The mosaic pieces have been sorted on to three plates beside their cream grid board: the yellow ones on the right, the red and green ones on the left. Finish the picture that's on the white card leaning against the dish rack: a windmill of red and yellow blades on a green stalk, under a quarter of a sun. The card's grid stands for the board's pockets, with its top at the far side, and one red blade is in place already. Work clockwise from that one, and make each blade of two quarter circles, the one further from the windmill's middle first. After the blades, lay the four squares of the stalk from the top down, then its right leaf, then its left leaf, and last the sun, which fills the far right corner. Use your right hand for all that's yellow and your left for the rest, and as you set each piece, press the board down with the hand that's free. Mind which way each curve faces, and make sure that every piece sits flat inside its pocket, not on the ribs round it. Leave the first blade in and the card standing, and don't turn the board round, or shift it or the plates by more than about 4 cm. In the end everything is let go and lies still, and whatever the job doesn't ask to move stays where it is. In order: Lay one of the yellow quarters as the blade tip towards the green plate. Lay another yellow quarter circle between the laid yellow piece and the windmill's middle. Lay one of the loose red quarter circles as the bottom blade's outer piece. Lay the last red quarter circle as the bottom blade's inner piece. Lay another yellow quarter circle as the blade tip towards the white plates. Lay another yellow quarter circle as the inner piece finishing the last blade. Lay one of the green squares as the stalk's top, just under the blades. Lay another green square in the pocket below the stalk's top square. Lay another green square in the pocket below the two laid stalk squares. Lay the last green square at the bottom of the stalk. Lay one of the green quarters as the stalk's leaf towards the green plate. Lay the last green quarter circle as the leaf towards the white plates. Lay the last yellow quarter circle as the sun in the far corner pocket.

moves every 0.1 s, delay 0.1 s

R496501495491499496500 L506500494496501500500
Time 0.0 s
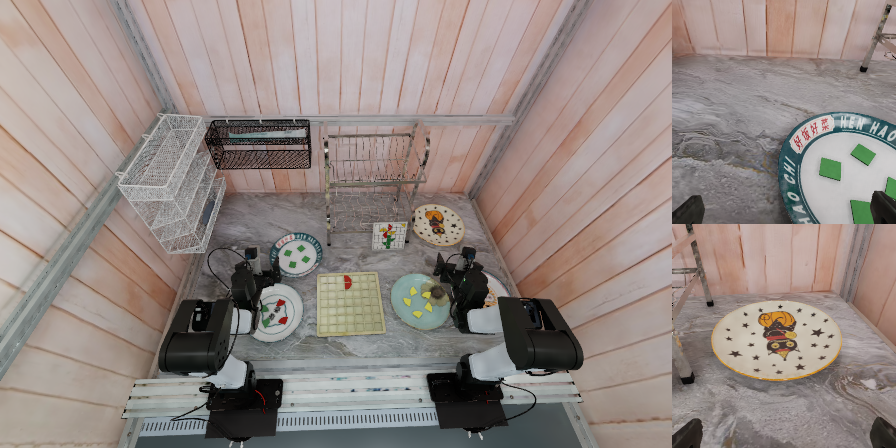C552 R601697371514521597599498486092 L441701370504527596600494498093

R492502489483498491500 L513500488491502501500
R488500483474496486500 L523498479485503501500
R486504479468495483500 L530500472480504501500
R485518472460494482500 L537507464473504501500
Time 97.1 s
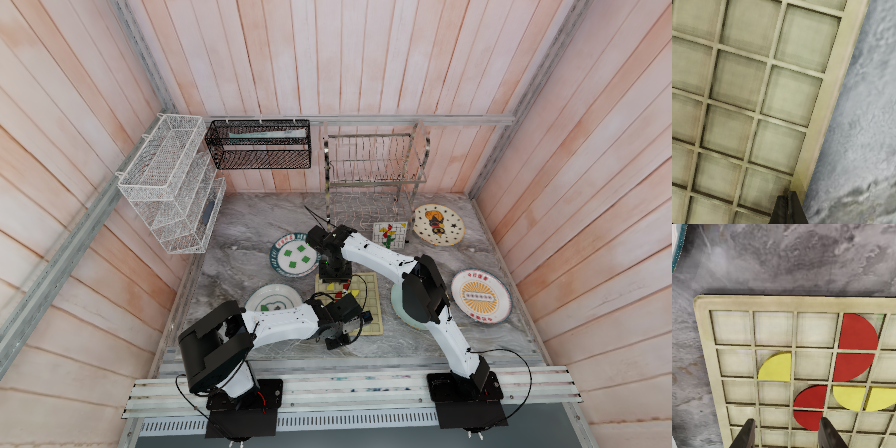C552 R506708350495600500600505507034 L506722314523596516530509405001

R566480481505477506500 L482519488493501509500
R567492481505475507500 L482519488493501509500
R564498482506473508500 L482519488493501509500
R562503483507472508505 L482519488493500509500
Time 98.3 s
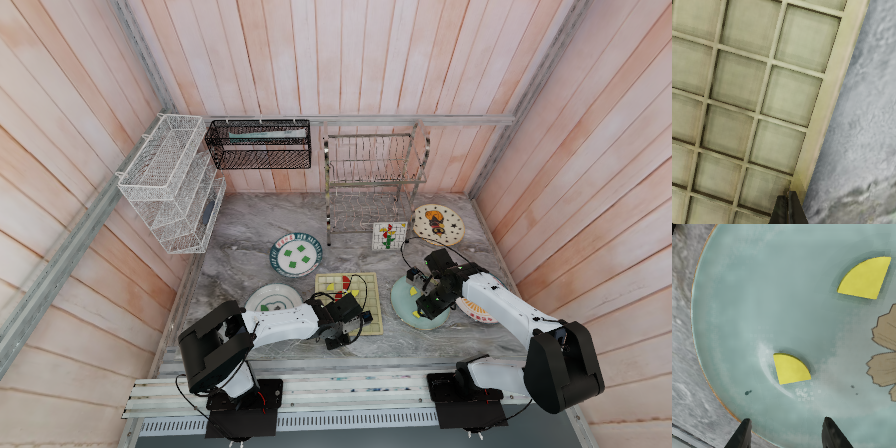C552 R573713327485599504578510562038 L506722314523596516530509405001

R497524505505486506500 L482519488493501509500
R493514508504491505500 L482519488493501509500
R492507508503494505500 L482519488493500509500
R493504506501496504500 L482519488493500509500
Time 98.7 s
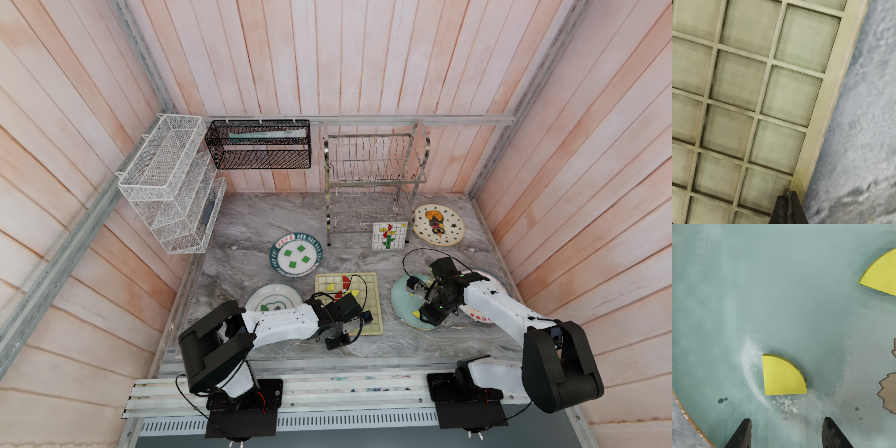C552 R574718328483598506571508570038 L506722314523596516530509405001

R494503503500497504500 L482519488493501509500
R494504501499497503500 L482520488493501509500
R494504500498498503500 L482519488493501509500
R495503500498498503500 L482519488493500509500
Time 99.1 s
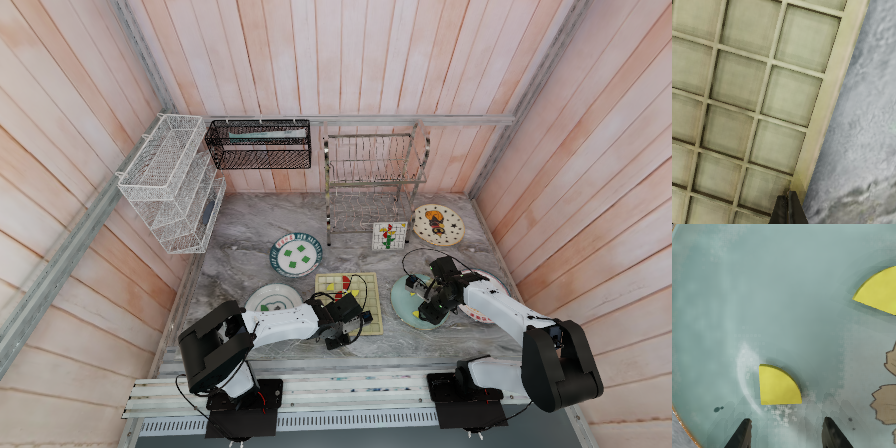C552 R573718329481598507570508571038 L506722314523596516530509405001

R497502500 L482519488493500509500
L482519488493501509500
L482519488493501509500
L482519488493501509500
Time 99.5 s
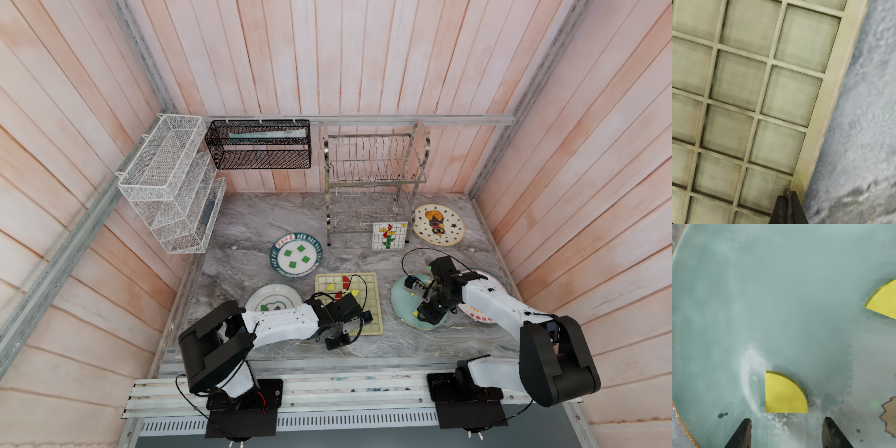C552 R572719329479598505569511572038 L506722314523596516530509405001

L482519488493500509500
L482519488493500509500
R499501503501500499500 L482519488493501509500
R498502506502499500500 L482520488493501509500
R498503506 L482519488493501509500
R499503504 L482519488493500509500
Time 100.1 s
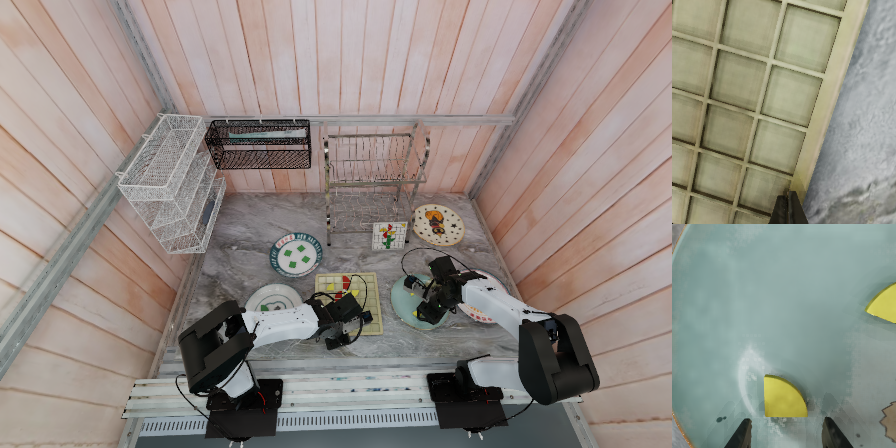C552 R572720329479598506569511572038 L506722314523596516530509405001

R499504501 L482519488493500509500
R499506499500499499500 L482520488493501509500
R500508497 L482519488493501509500
R500508497 L482520488493501509500
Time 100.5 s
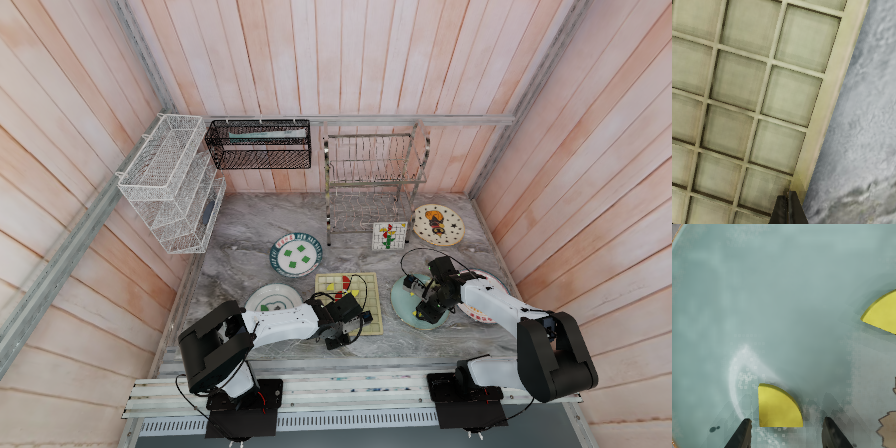C552 R572721330479598506568510572038 L506722314523596516530509405001

R501506498 L482520488493501510500
R500505498 L482520488493500510500
R501505498 L482520488493500510500
R501505498 L482519488493501509500
R501505498 L482519488493501509500
R500505498 L482519488493501509500
R500505498 L482519488493501509500
R501505498 L482519488493500509500
R501506498 L482519488493500509500
R501508498 L482519488493501509500
R500508498499500499476 L482519488493501509500
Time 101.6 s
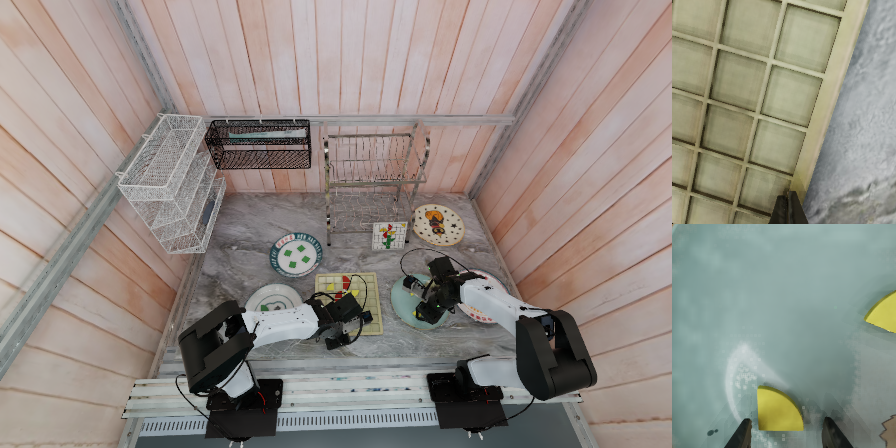C552 R572721330479598506568510572038 L506722314523596516530509405001

R500508498499500499476 L482519488493501509500
R500507496498500499486 L482519488493501509500
R501507494498500499491 L482519488493500509500
R501507494497500499491 L482519488493500509500
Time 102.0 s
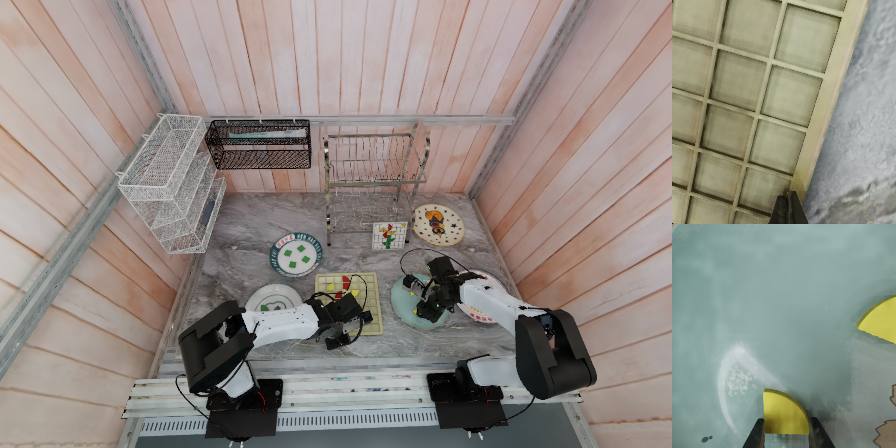C552 R571721331479597508568509572023 L506722314523596516530509405001

R501507494497500499491 L482519488493501509500
R501498494 L482519488493501509500
R500488494 L482519488493501509500
R492476497497502498490 L482519488493501509500
R483464503498506498490 L482519488493500509500
R465463511498512496490 L482519488493500509500
R455468514496519494490 L482519488493501509500
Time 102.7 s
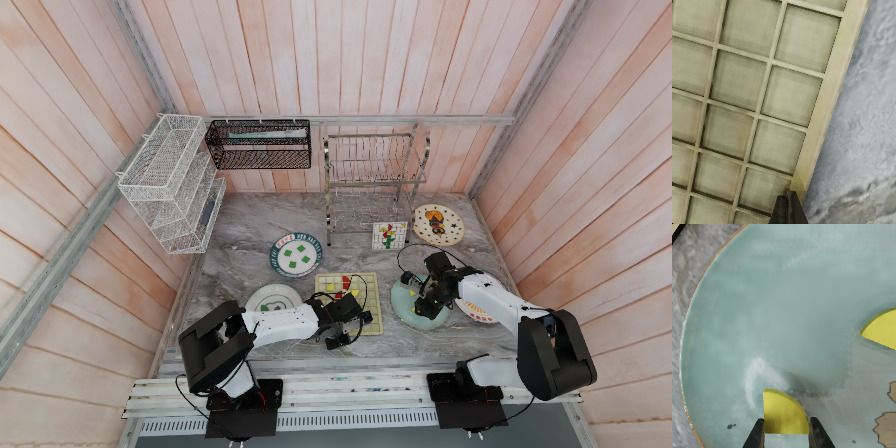C552 R566713333479597507569510572023 L506722314523596516530509405001

R443479517494525492490 L482519488493501509500
R438489521493530490490 L482519488493501509500
R433494524495533489490 L482519488493500509500
R431495527497534489490 L482519488493500509500
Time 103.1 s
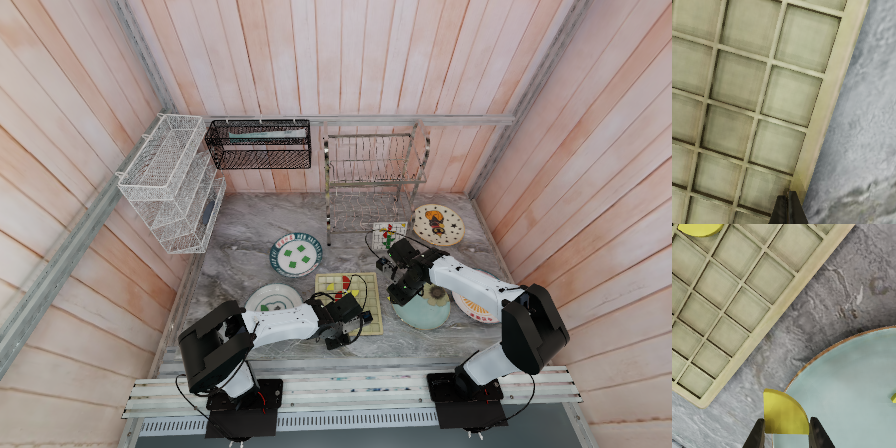C552 R542709339486599503580510559023 L506722314523596516530509405001

R434498527498535490490 L482519488493501509500
R438501525499534490490 L482519488493501509500
R448505521499532489490 L482519488493501509500
R454508517499530488490 L482519488493501509500
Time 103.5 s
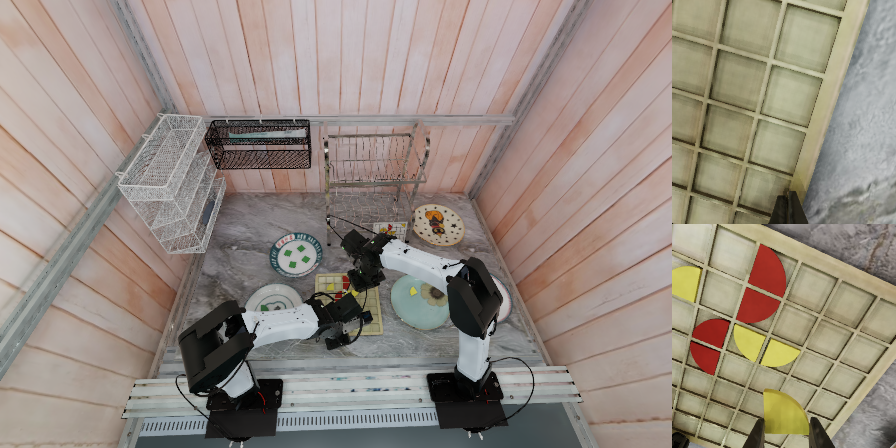C552 R517710348492600503593507535023 L506722314523596516530509405001

R467513512499528488490 L482519488493500509500
R477517508500526488490 L482519488493500509500
R493520502500520489490 L482519488493501509500
R501520500501514491490 L482519488493501509500
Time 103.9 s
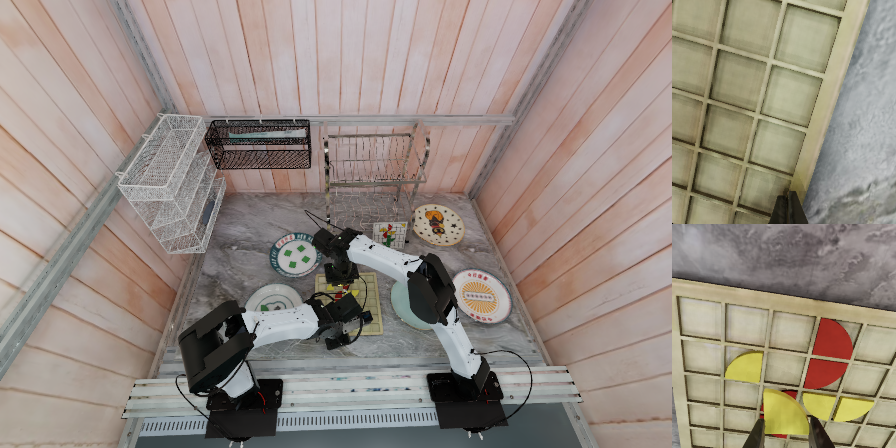C552 R504715352499600501599501513023 L506722314523596516530509405001

R506512499502509493490 L482519488493501509500
R505505501503505495490 L482519488493500509500
R505504501503503495490 L482519488493500509500
R504503500503502495490 L482519488493501509500
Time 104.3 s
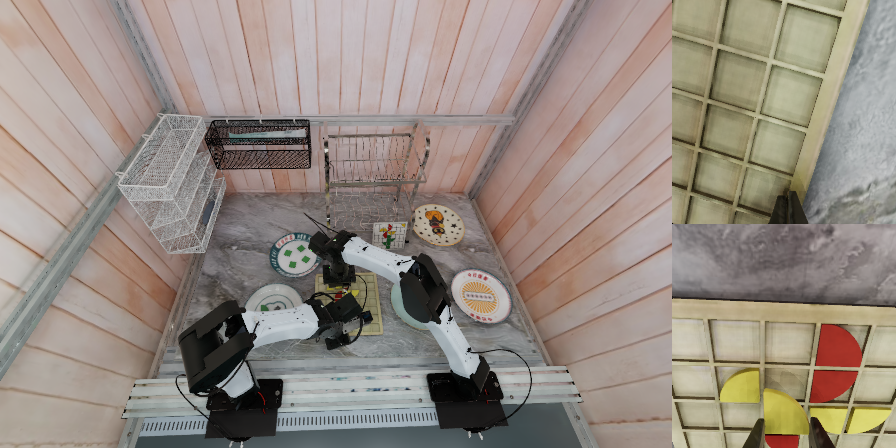C552 R505718352501600501600499508023 L506722314523596516530509405001

R504503500503502495490 L482519488493501509500
R504504500502502496490 L482519488493501509500
R504503500502501496490 L482519488493501509500
R504503500501501497490 L482519488493500509500
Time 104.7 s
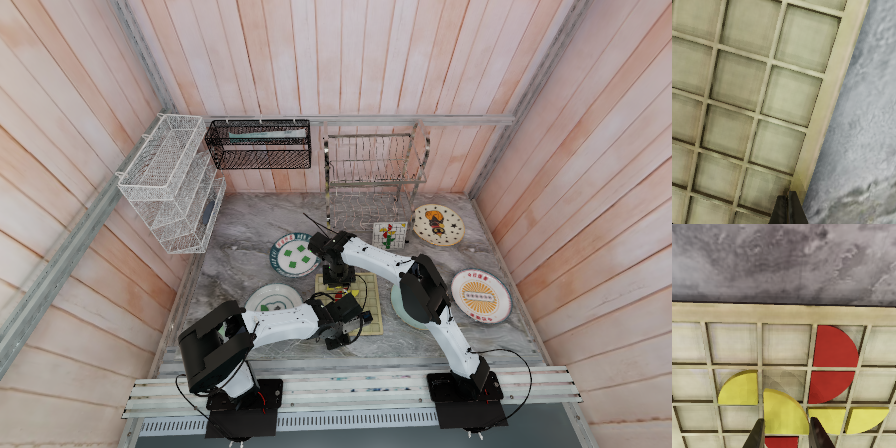C552 R505718352503600503600497506023 L506722314523596516530509405001

R503503499 L482519488493500509500
R502502499 L482519488493501509500
R502501498 L482519488493501509500
R501501498 L482519488493501509500
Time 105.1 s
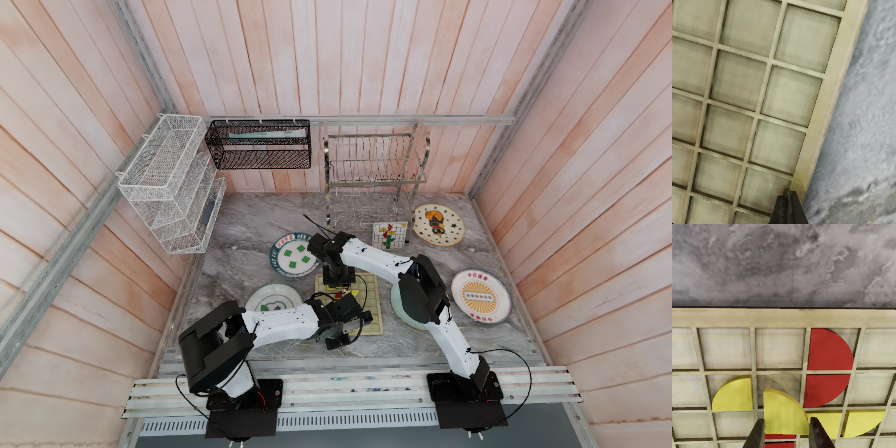C552 R505718352505600504600495506023 L506722314523596516530509405001

L482519488493500509500
L482519488493500509500
L482519488493501509500
L482519488493501509500
R499502500 L482519488493501509500
R499505500 L482519488493501509500
R499506500 L482519488493500509500
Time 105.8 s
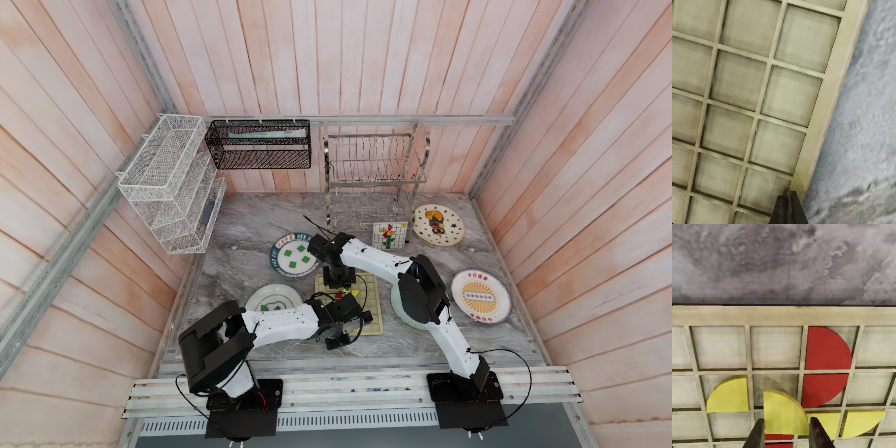C552 R506719352506600503600494506023 L506722314523596516530509405001

R498507501 L482519488493500509500
R497505503 L482519488493501509500
R496503503 L482519488493501509500
R496502503 L482519488493501509500
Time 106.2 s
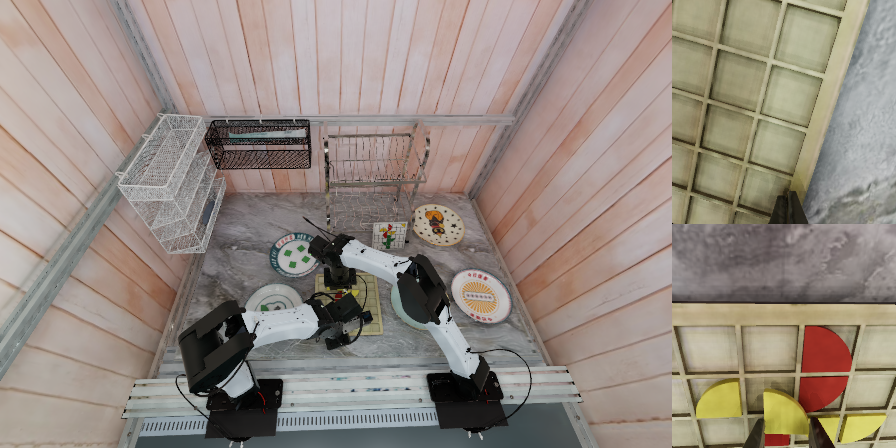C552 R506720351507600503600493506023 L506722314523596516530509405001

R497502502 L482519488493500509500
R497502502 L482519488493500509500
R497502502 L482519488493501509500
R497501502 L482519488493501509500
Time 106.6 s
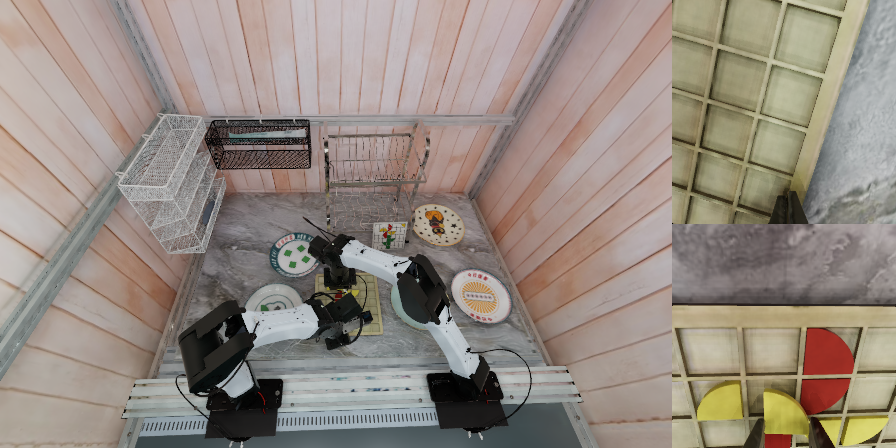C552 R506721352506600503600494506023 L506722314523596516530509405001

R498501501 L482519488493501509500
L482519488493501509500
L482519488493500509500
L482519488493500509500
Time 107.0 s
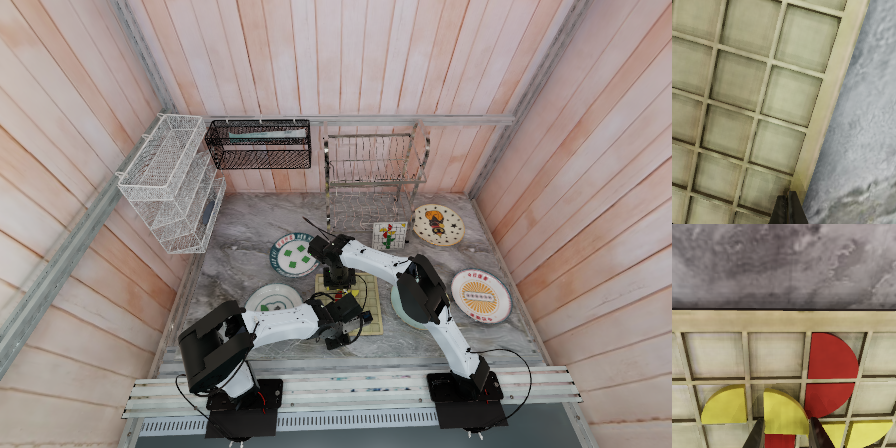C552 R506721352505600503600494506023 L506722314523596516530509405001

L482519488493501509500
L482519488493501509500
L482519488493501509500
L482519488493500509500
R498500501 L482519488493500509500
R496500502501499501490 L482519488493501509500
R494500503501499502490 L482519488493501509500
R492500504502500503490 L482519488493501509500
R492500504502500503490 L482519488493500509500
R493500504502500503490 L482519488493500509500
R494500503502499502490 L482519488493501509500
R494501503 L482519488493501509500
R494501503 L482519488493501509500
R494501503 L482519488493501509500
R494501503 L482519488493500509500
R496501502 L482519488493500509500
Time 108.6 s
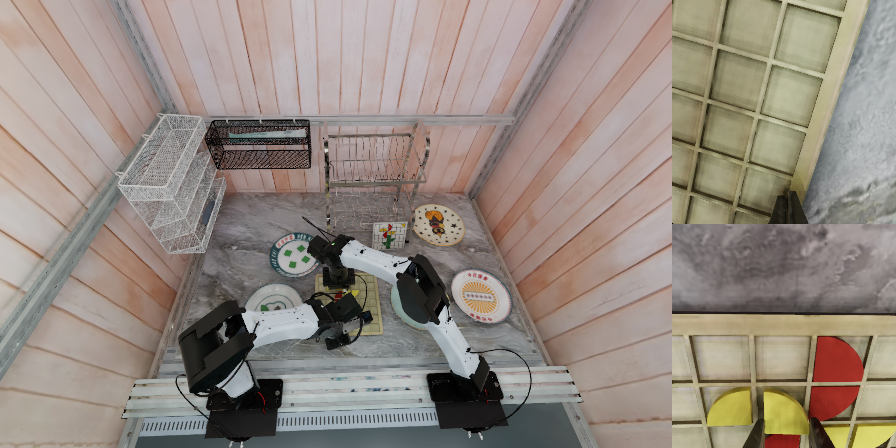C552 R505721352504600505600496506023 L506722314523596516530509405001

R497501502 L482519488493501509500
R498501501 L482519488493501509500
R498500501 L482519488493501509500
R498501501 L482519488493500509500
L482519488493500509500
L482519488493501509500
R499500501500500501514 L482519488493501509500
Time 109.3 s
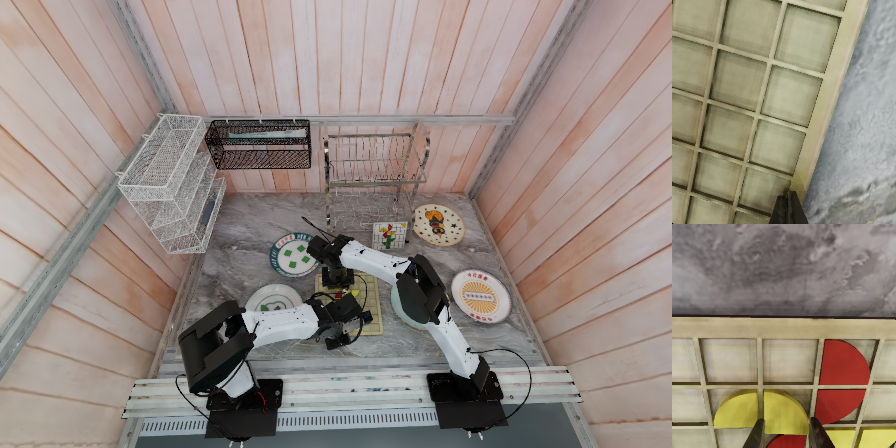C552 R504721353504600505600496506023 L506722314523596516530509405001

R499500500500500500511 L482519488493501509500
R500500500500500500508 L482519488493500509500
R502499499 L482519488493500509500
R502499499 L482519488493501509500
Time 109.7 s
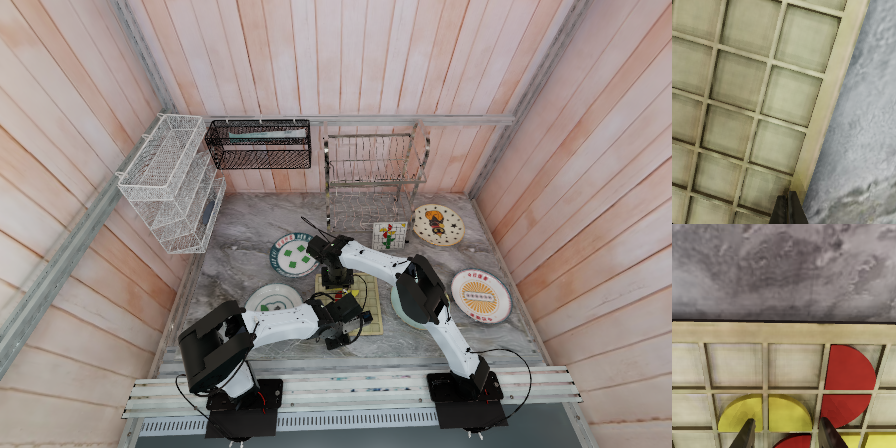C552 R504721353503600506600497506034 L506722314523596516530509405001

R502499499 L482519488493501509500
R502499499 L482519488493501509500
L482519488493501509500
L482519488493500509500
L482519488493500509500
L482519488493501509500
L482519488493501509500
L482519488493501509500
L482519488493500509500
R500491500 L491508494497500505500
R501483500 L500496500500500500500
R507471501499498503500 L499488501
R513462502499497505500 L497480502
R530461504498493510500 L492471512499498500506
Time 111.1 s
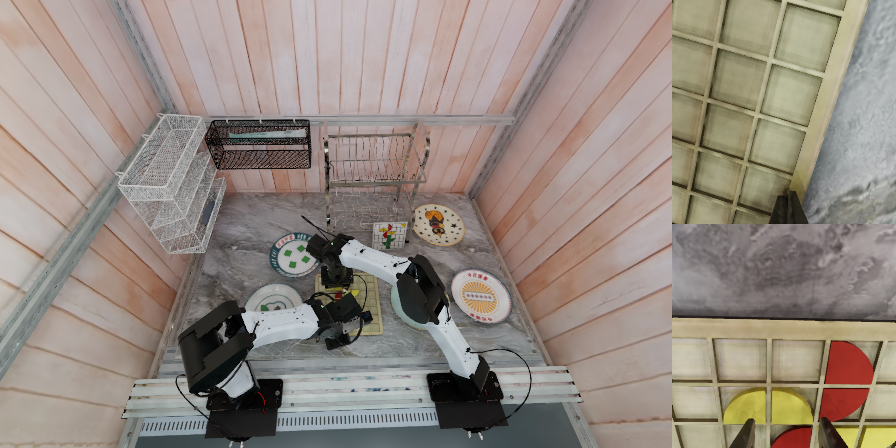C552 R503720352502600504600498508034 L505722314522596516530509405001

R545457507499490515500 L491463524500496498506
R557464512500488520500 L483465541500493497508
R556473517502485524500 L476472549500492497507
R546487516504483525489 L470479558499492497511
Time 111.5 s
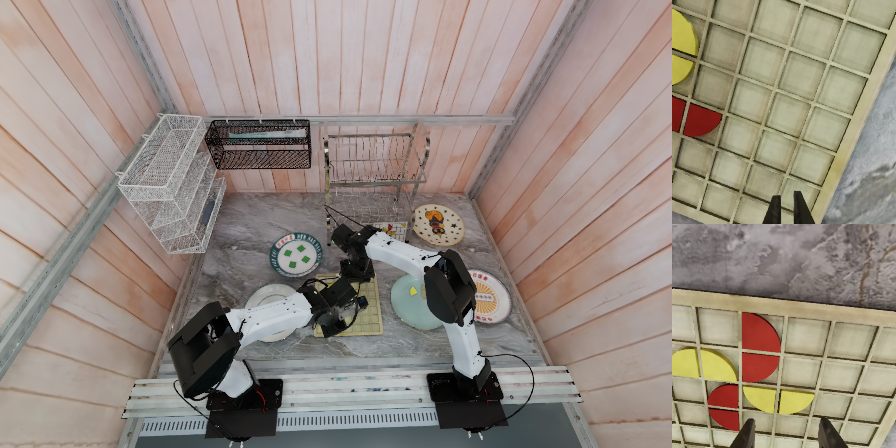C552 R523712355490599499598510514034 L500713326522595519540509409010

R537496514505482525489 L468483564499493497508
R522504511506482523483 L469487570499495496511
R511507509507484521488 L469492571498496496507
R499505508508487516487 L469495570498496496511
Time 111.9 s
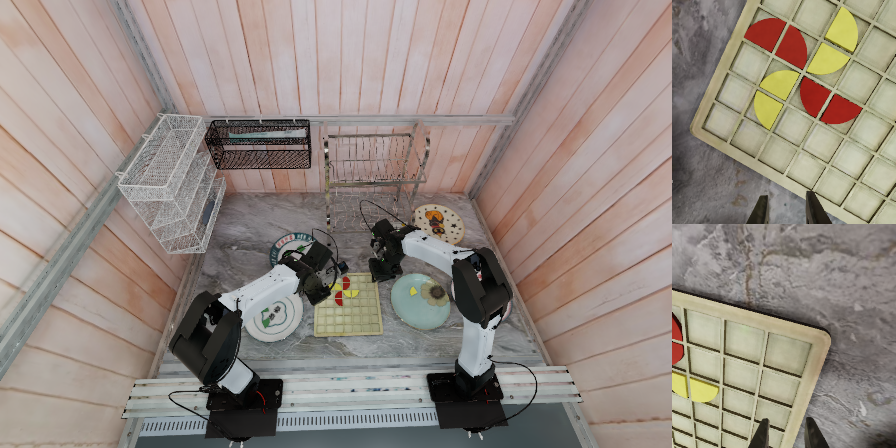C552 R538718357473596494593528524013 L487709349522595523553508416023

R493503507507491512493 L470496570498496495507
R491495508507494509500 L472498568498496494511
R494493506505497507500 L472500566498495494507
R496493503503498505500 L475504558498495494500
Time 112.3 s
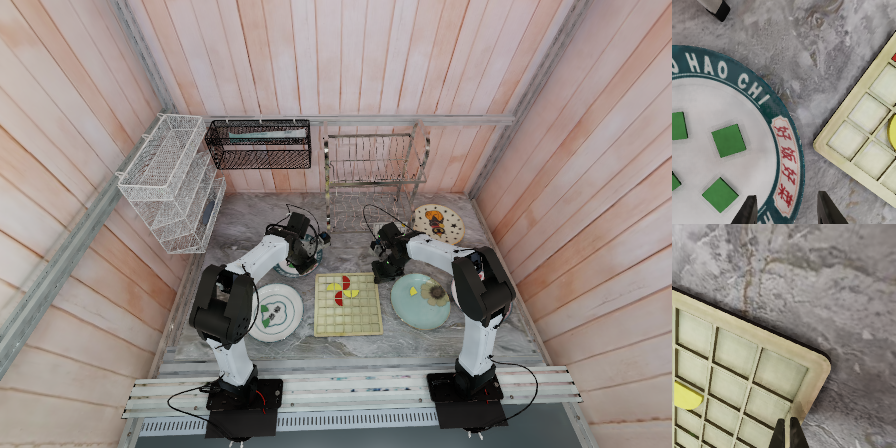C552 R537720358466594497589533532003 L476709373523594526562506422036

R498493501502499504500 L478507552498495494500
R498492501501499503500 L483512540498495494500
R498492500501500503500 L487516533498495493500
R499492500 L493519520498497494500
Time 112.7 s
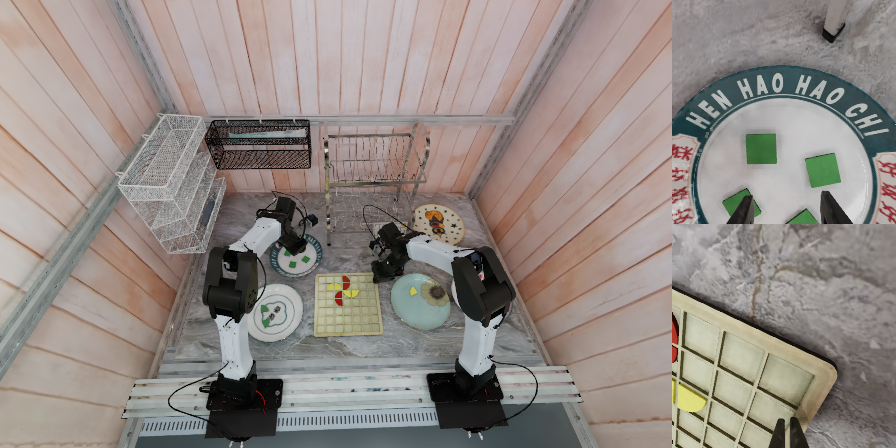C552 R536720358465593497588534533003 L468713388524593527569503428036

R499493500 L498518514499498495500
R500493501 L502510510500499496500
R500494502 L502504508501500496500
R501497502 L502502506500500497500
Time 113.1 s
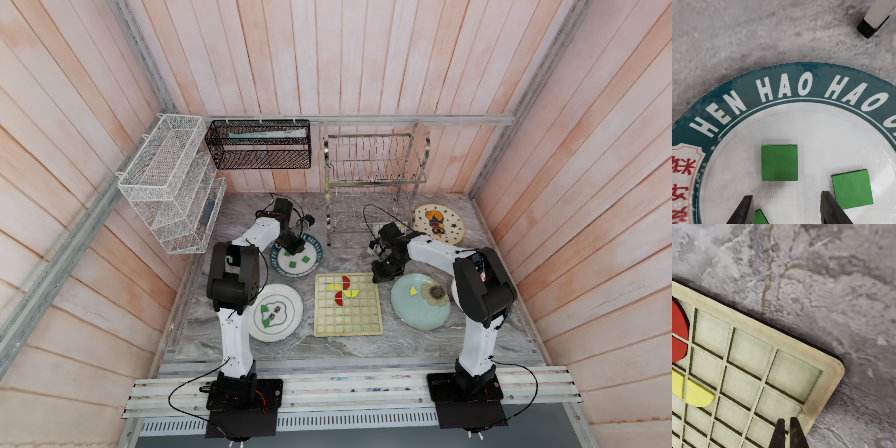C552 R536719358463593497587536534003 L467717390525593527570502429036

L502502505500500497500
L501502504499500497500
L501502504499500497500
L501502504
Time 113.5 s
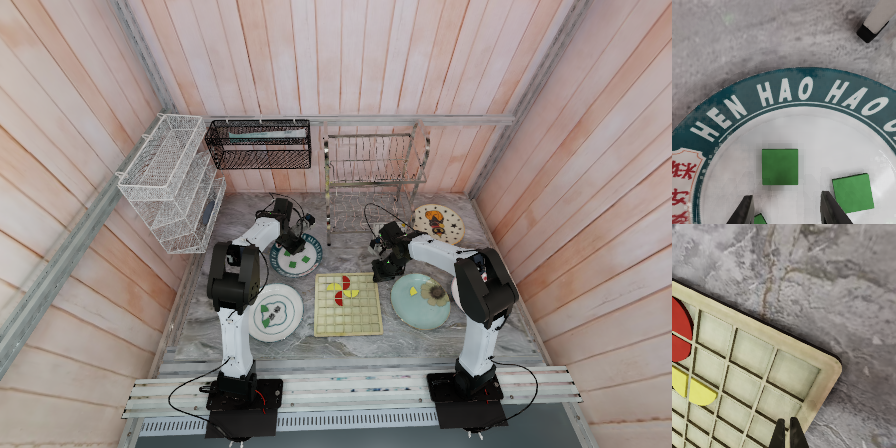C552 R536719358463593497587536533003 L468717391526593526570501428036

L500499503
L500498502
hold
hold
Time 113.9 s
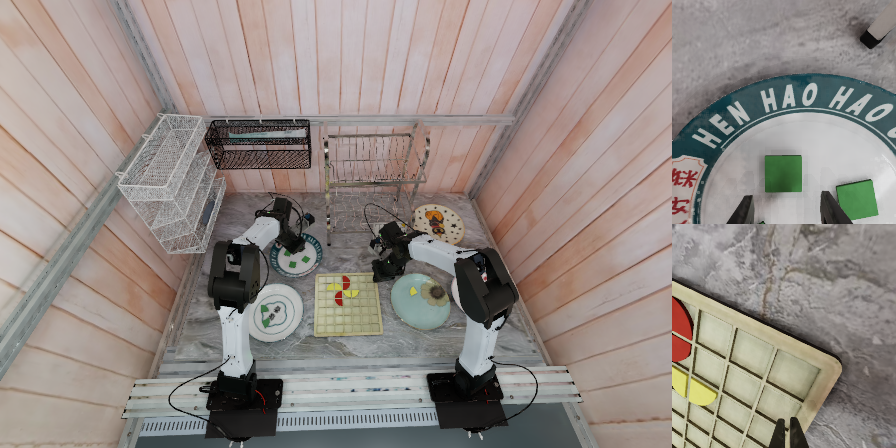C552 R536719358463593497587536533003 L468717392528592527570500428036

hold
L499501498
L499501498
L499501498
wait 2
R500505502 L498506500
R501509504 L497512500
R501511504 L497513500
